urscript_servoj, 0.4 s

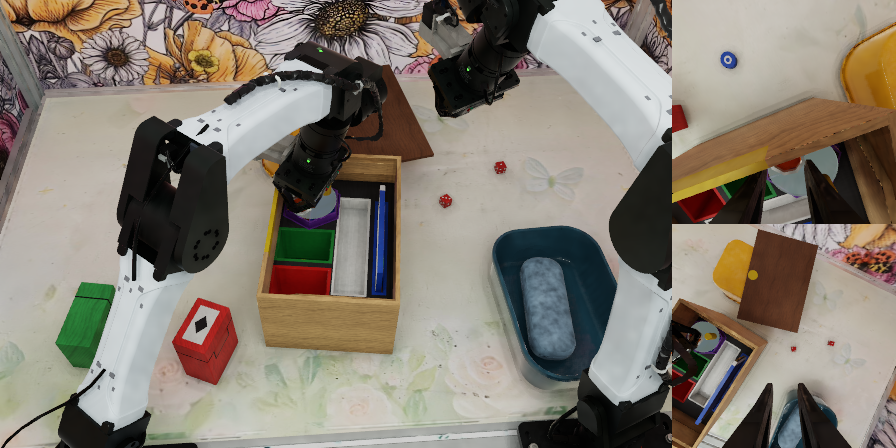R joints 21 103 108 -69 0 -4, 398 -151 245, 40 15 -90, 42 -91 3, 26. L joints -40 130 121 -84 -15 -100, 356 61 116, 13 23 -97, 87 -50 0, 37. Camera -240 47 813, 61 -4 -79, -6 -100 0
servoj([0.3602, 1.7974, 1.8857, -1.2017, -0.0070, -0.0753]) # right
rq_move(183) # right
servoj([-0.7018, 2.2657, 2.1096, -1.4644, -0.2647, -1.7534]) # left
rq_move(152) # left

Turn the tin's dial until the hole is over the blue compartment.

servoj([0.3743, 1.7976, 1.8691, -1.1531, -0.0338, -0.1022]) # right
rq_move(182) # right
servoj([-0.6970, 2.1936, 2.1963, -1.5141, -0.2707, -1.7307]) # left
rq_move(149) # left
